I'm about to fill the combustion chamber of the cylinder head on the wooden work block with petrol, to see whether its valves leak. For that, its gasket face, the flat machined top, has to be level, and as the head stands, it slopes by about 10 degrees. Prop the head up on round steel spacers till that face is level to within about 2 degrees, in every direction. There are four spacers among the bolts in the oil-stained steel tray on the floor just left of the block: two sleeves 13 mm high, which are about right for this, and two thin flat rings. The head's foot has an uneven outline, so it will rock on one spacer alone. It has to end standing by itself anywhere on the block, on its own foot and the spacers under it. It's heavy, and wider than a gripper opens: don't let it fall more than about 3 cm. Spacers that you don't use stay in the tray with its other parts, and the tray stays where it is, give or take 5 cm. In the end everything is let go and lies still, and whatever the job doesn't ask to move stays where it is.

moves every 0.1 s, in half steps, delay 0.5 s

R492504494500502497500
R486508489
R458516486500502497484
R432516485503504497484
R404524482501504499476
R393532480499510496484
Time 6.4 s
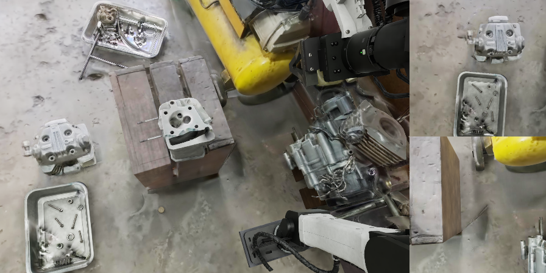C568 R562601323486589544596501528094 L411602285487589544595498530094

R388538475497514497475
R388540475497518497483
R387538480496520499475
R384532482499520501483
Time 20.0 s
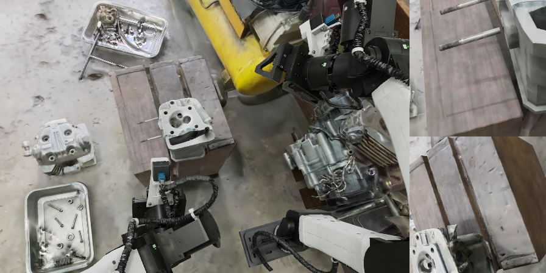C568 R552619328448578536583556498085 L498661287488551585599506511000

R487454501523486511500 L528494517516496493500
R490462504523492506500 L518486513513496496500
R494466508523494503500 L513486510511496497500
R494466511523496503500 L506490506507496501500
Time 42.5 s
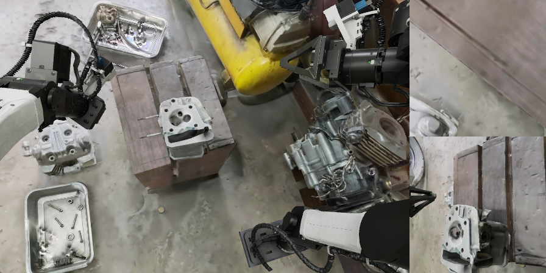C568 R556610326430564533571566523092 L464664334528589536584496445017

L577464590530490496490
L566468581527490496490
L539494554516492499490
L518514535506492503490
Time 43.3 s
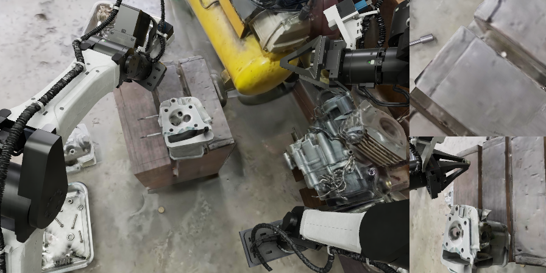C568 R556610326430564533571566523092 L495663354531585543583498445017

L504472535517496500490
L503466540518498499490
L503466540518498499490
L503468540518498499490
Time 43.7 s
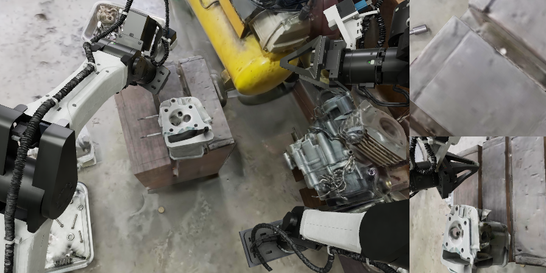C568 R556610326430564533571566523092 L494669353529587539584496446017

L503468537518498499490
L503470537518498499490
L504470535518498499490
L505470537518498499490
L504470535518498499490
L504470535518498499490
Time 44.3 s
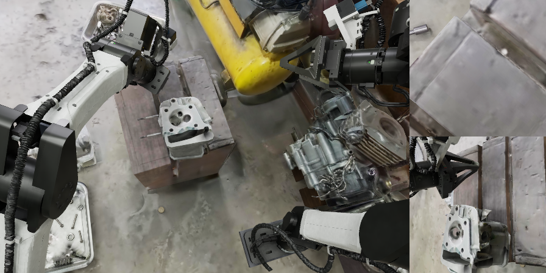C568 R556610326430564533571566523092 L494668353529587539584496446017

L504470535518498499490
L505470537518498499490
L504470535518498499490
L504470535518498499490
L504470535518498499490
L504470535518498499490
L505470534518498499490
L505472531516498499490
L504476524513498499490
L503480520510498499490
L503484517508498500490
L501486516508498500490
L501486516507500499490
L500486514507500499490
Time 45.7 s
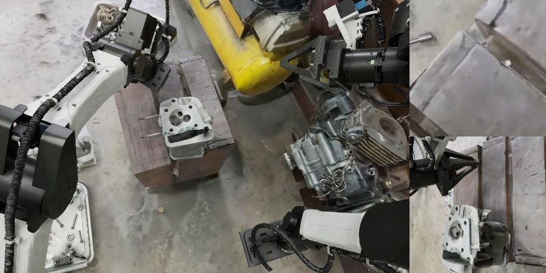C568 R556610326430564533571566523092 L495667355529585543584498446017

L503486514507500499490
L504486513507500499490
L503486514507500499490
L504492510506500500490
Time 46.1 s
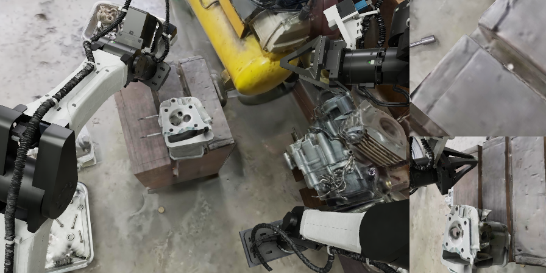C568 R556610326430564533571566523092 L494666356529585544584499446017

L506496509503500500490
L508502506
L508506506500502500490
L510514501497502500490
L510514501
L510518499
L510518501
L510516501
L510518504499498501490
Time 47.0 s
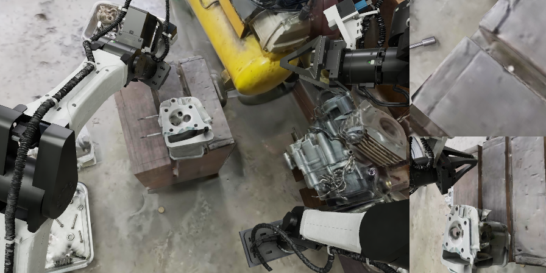C568 R556610326430564533571566523092 L495666356529585544584499446016

L507518507500498503490
L506516509
L506516506500498503490
L506516506
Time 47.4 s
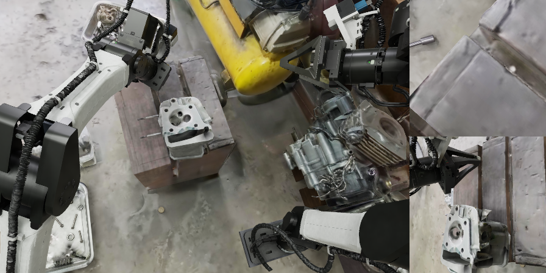C568 R556610326430564533571566523092 L495669356529586543584498446016

L507514504500498503490
L507516504
L508518503499500501490
L506516503
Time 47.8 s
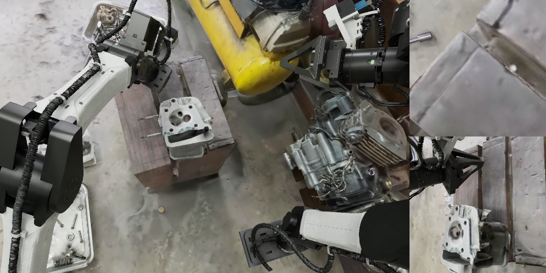C568 R556610326430564533571566523092 L495671356528586542585498447016

L506516503
L504518501499500501490
L504518501
L506522500497500503490
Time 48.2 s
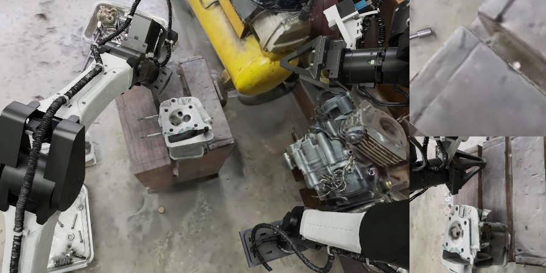C568 R556610326430564533571566523092 L495674356527587541585499447016

L506522500
L504522499
L503528497496500501490
L503534494494500503490
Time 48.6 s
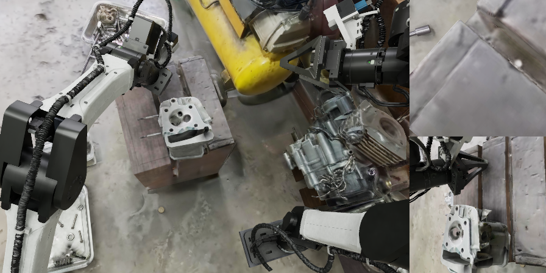C568 R556610326430564533571566523092 L495676356527588540585498447016

L503536494494500503490
L500500500500500500490
hold
hold
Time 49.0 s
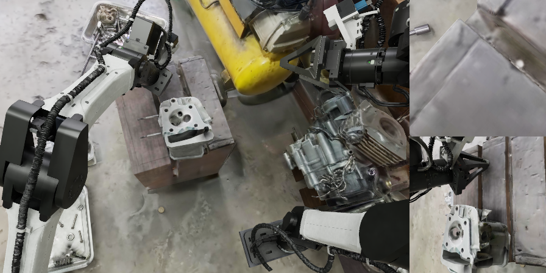C568 R556610326430564533571566523093 L495676356527588540585498447016

hold
L500502500500500500517
L500502500500500500517
L500502500500500500514
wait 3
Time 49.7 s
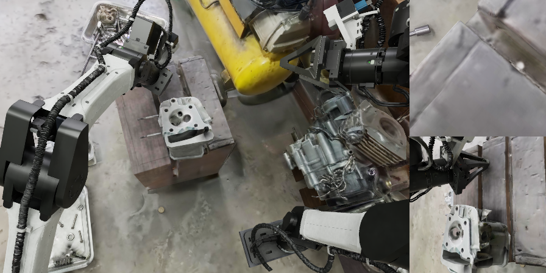C568 R556610326430564533571566523093 L495676356527588540585498447018

L500480503504500499500
L501458507507500499500
L500434506513500496500
L500408506517500494500
L480388500521500493500
L460374494526500489500
L418402460511496494500
L382438434496490499500
L366464419493490499500
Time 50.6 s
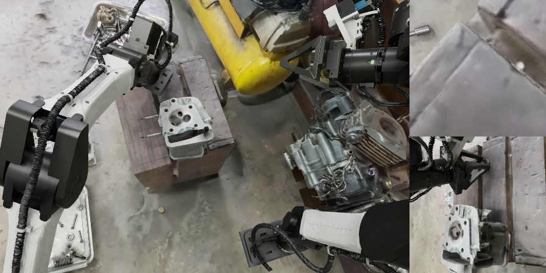C568 R556610326430564533571566523093 L495675356527587541585499447032

L369478410496492499500
L380494388500476500500
L390498381507460501500
L407508372511448500500
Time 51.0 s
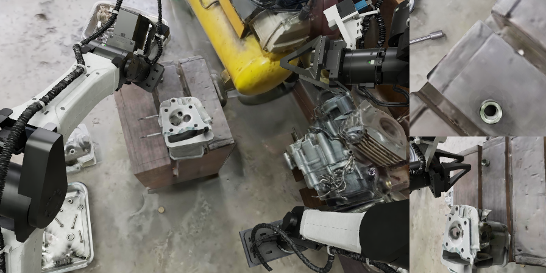C568 R556610326430564533571566523093 L484663351525585546587500451032

L416512378516438501500
L419530384517434500500
L413542389517430500500
L411570399514434500500
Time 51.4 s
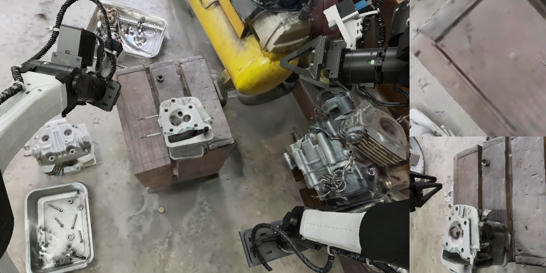C568 R556610326430564533571566523093 L462667331518590541593498464032

L411592405513440501500
L416606420513446501500
L418610434516450504500
L425610447517454503500
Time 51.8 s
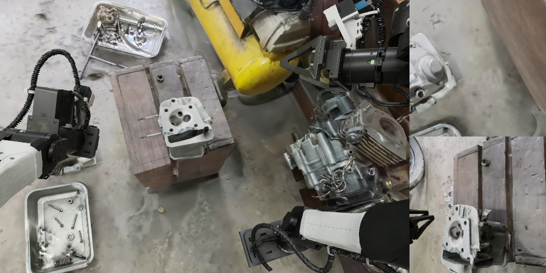C568 R556610326430564533571566523093 L450675306504590543600500491032

L428602459523456506500
L435588491530460507500
L439578518535464507500
L457570539538480504500
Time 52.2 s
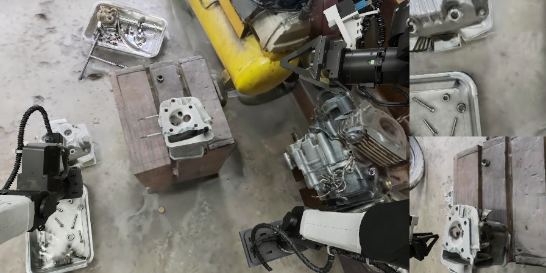C568 R556610326430564533571566523093 L437695286491592538598502519032

L473570549538492502500
L484566552534500503500
L494562545527504502500
L497546537521504502500
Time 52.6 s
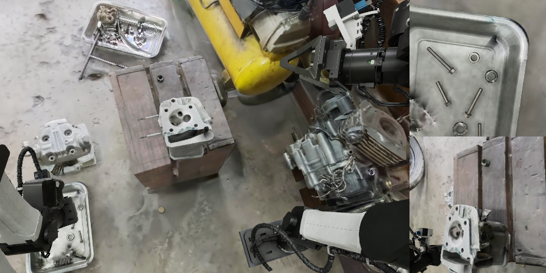C568 R556610326430564533571566523093 L428718272483594531592504539032

L500540528517504500500
L501526518511504500500
L501516513507504499500
L503504509506504497500
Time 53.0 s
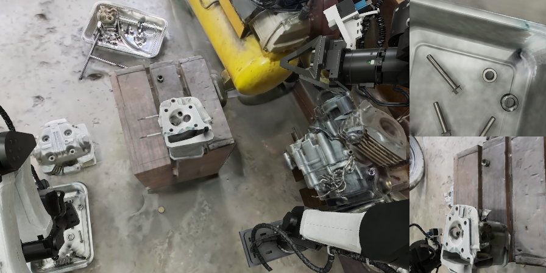C568 R556610326430564533571566523093 L425734275480590539590501544032

L504498507504504499500
L504498493499504499500
L503500483494502500500
L503500483494502500500
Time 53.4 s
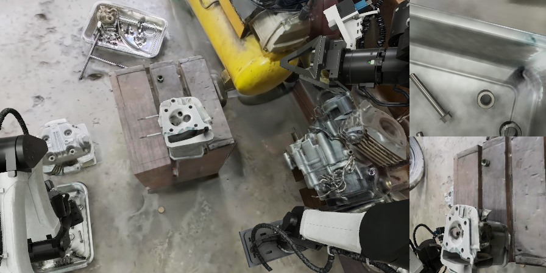C568 R556610326430564533571566523093 L424740277479588543590500544032

L504500484494502500500
L506500483494504497500
L506500483494504497500
L506500483494504497500
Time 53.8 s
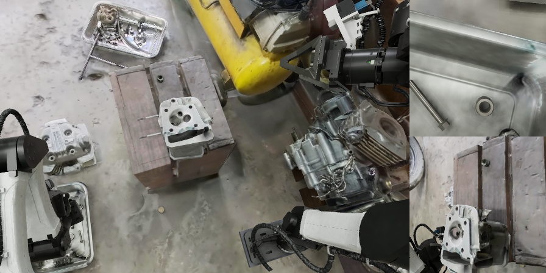C568 R556610326430564533571566523093 L424740278479587544590499544032

L506500483493504499500
L504500484494502500500
L504500484494502500500
L504500484494502500500
L507500484494502497500
L507500484494502497500
L507500484494502497500
L507500484494502497500
L504500484496502499500
L504500484494502500500
L504500484494502500500
L504500484494502500500
L506500486496502499500
L506500486496502499500
L506500486496502499500
L506500486496502499500
L506500486496502499500
L506500486496502499500
L504500487
L503500492
L501500496
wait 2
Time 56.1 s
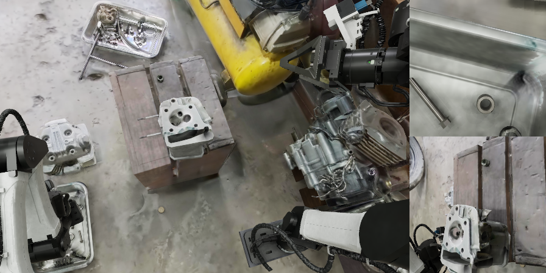C568 R556610326430564533571566523093 L424740277479587544590500544032

L503518503497502500500
L501534507494502500500
L501548516
L498552524496504501500
L494550523
L493548518497500500500
L493546518497500497500
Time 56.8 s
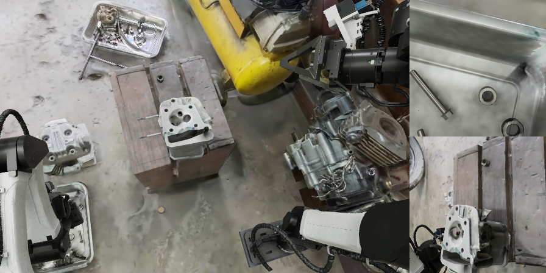C568 R556610326430564533571566523093 L424741276479588542590500544032

L497544520499502496500
L498536518
L499530516
L497514511499500499500
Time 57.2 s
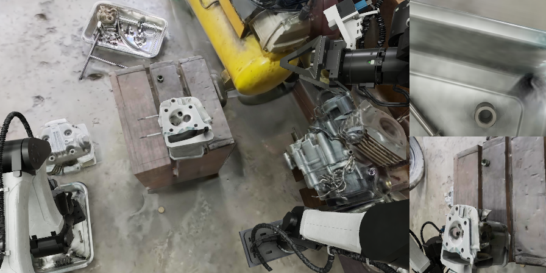C568 R556610326430564533571566523093 L424749279479588542590501543032

L494502511501498501500
L494498511
L494498511
L494498511
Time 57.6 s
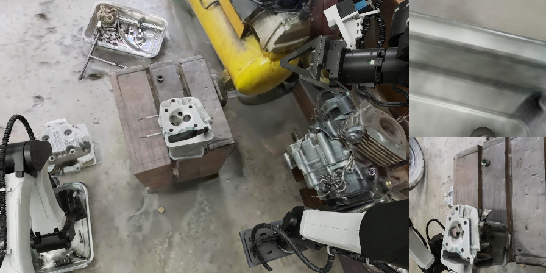C568 R556610326430564533571566523093 L423754282480589542590500543032

L496498513
L496498513
L496498513
L496498513
L496498513
L497498511
L497498511
L497498511
L496498513
L496498513
L497498511
L499498510
L497498511
L497498511
L496496510
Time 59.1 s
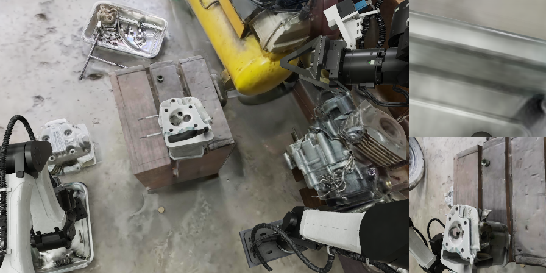C568 R556610326430564533571566523093 L423754282480589541590500543032

L496498510
L497498508
L497496511
L496496510
L496498510
L497496511
L496498510
L497498508503500500468
L497498508503500500468
L497496511503498500487
L496496510503498500487
L496496510503498500487
L499486504501500501490
L499474499499500501490
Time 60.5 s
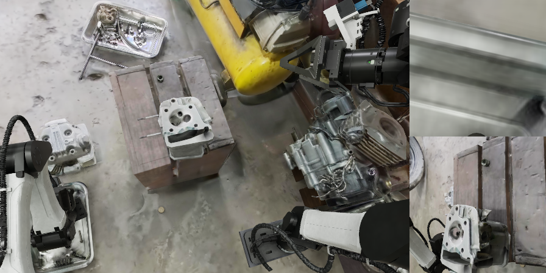C568 R556610326430564533571566523093 L423754282480589541590500543014

L500446492496500501490
L501418490494500500490
L500380500497498503490
L499356507499498504490
L520342520499512501490
L541342527499526499490
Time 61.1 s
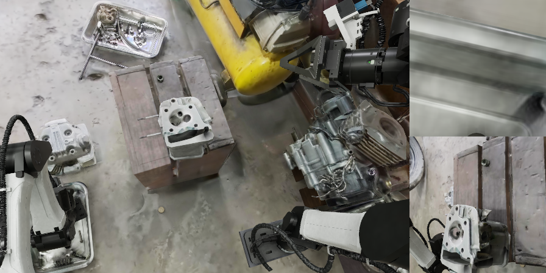C568 R556610326430564533571566523093 L423752280481590540590501543014

L558348539497538497490
L565358540493546499490
L571368529486548497490
L576376512479550498490
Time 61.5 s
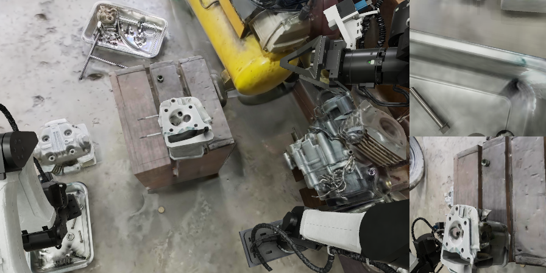C568 R556610326430564533571566523093 L424730283481589541591501541014

L579380517476552498490
L580380522477554500490
L582398537475560500490
L585414549475566500490
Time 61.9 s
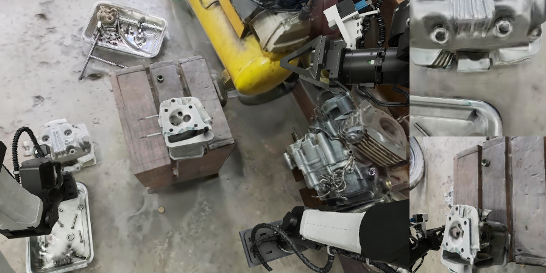C568 R556610326430564533571566523093 L433698297489585552598500521014

L584432574477572500490
L589444592480578500490
L590462599482584498490
L593466602486586497490
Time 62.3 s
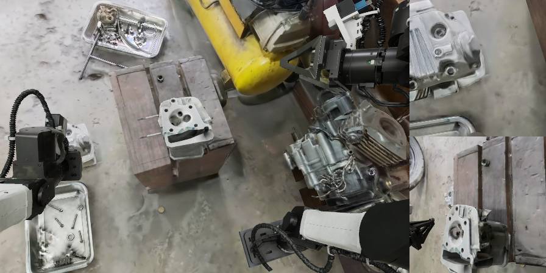C568 R556610326430564533571566523093 L443678306500586552600501499014

L599476585492582497490
L604484568496576496490
L617498544504566496490
L621504537514556494490
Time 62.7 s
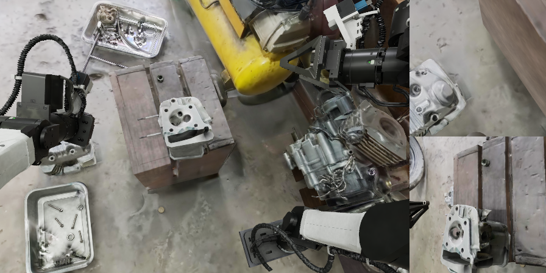C568 R556610326430564533571566523093 L454666325515588544594502466014

L609514522514546494490
L596516520516538493490
L558528516506522497490
L527540507497510503490
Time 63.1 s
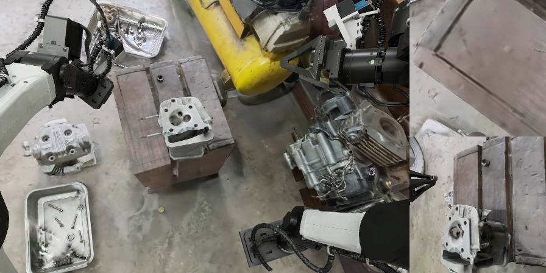C568 R556610326430564533571566523093 L468662341528588537576503436014

L513534507494504503490
L508526506
L508512509
L510504510
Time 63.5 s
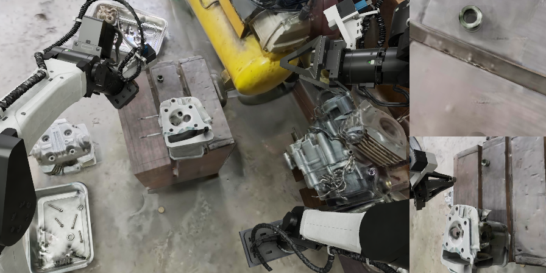C568 R556610326430564533571566523093 L481667341535588532563504423014

L510496513503504497490
L513490516507504493490
L513490516507504493490
L513492516506504494490
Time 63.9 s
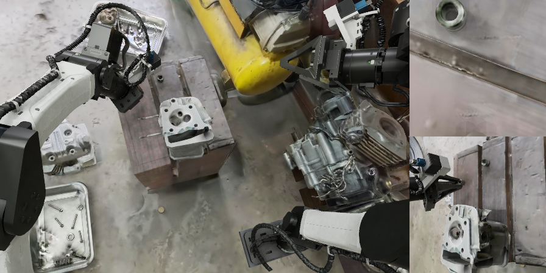C568 R556610326430564533571566523093 L482671340534589529563502422014

L514492514506506494490
L514492514506506494490
L514492514506506494490
L515492513506504494490
L515492513506504494490
L514492514506504494490
L511492514506504494490
L511492514506504494490
L513492513506504494490
L513492513506504494490
L513492513506504494490
L513492513506504494490
L513492513506504494490
L513492513506504494490
L510494513504502496490
L507496510
L504500504
L503504500
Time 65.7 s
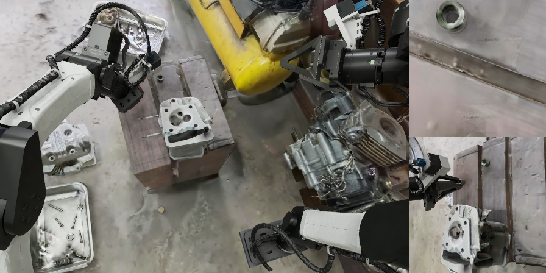C568 R556610326430564533571566523093 L482671341535589530562502422014

L503506500
L503506500
L503506500
L503506500
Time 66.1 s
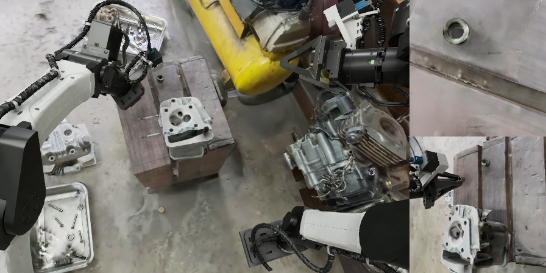C568 R556610326430564533571566523093 L483670342536588532562503421014

L503506500
L503504500
hold
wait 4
L499504501
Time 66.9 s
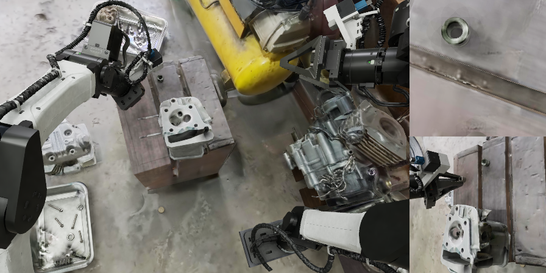C568 R556610326430564533571566523093 L483671342536588531561503421014

L497510503
L496512504499500501490
L494514503497500503490
L493514499494500503490
L489516494493500504490
L487518490491500503490
L490522484490500501490
L493524482489502500490
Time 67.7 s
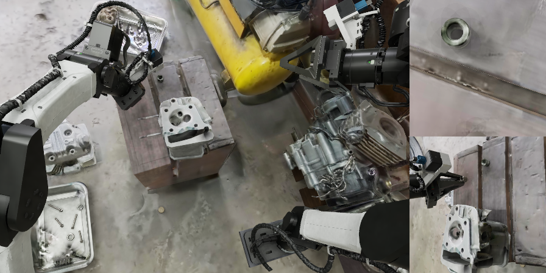C568 R556610326430564533571566523093 L483672343536588531561502421014

L496520482489502500490
L494522480489502500490
L493524482487502501490
L492520483489500503490
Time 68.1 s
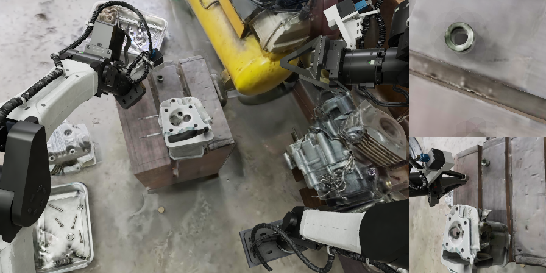C568 R556610326430564533571566523093 L483673344536588531561502421014

L490522482489500503490
L489524480489500503490
L489522480489500503490
L490528479489500503490
